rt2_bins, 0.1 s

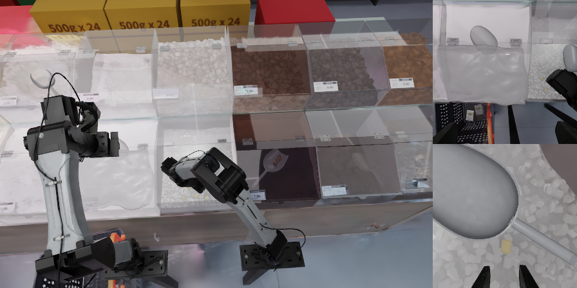R 327 -9 67, 34 -41 -85, -70 -71 6, 29. L 275 277 446, 49 2 -87, 2 -100 -1, 92. Camera -141 -38 1064, 55 -3 -84, -6 -100 -1

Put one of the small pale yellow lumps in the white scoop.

0 129 128 126 129 127 124 174 128 128 128 128 128 128 0
